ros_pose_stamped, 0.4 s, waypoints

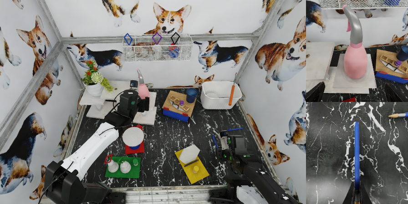R 216 -301 40, 54 3 -84, 5 -100 -1, 7. L 401 136 303, 91 -16 -39, -18 -98 0, 91. Camera -129 67 884, 65 -1 -76, -3 -100 -1
right_pose: {position: {x: 0.2161, y: -0.3007, z: 0.0401}, orientation: {x: -0.960, y: -0.024, z: -0.280, w: 0.010}}
right_gripper: {position: 0.0070}
left_pose: {position: {x: 0.4015, y: 0.1365, z: 0.3034}, orientation: {x: 0.830, y: -0.075, z: 0.550, w: 0.050}}
left_gripper: {position: 0.0906}

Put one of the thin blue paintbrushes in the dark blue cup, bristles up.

right_pose: {position: {x: 0.2214, y: -0.3019, z: 0.0456}, orientation: {x: -0.961, y: -0.059, z: -0.268, w: -0.016}}
right_gripper: {position: 0.0000}
left_gripper: {position: 0.0908}
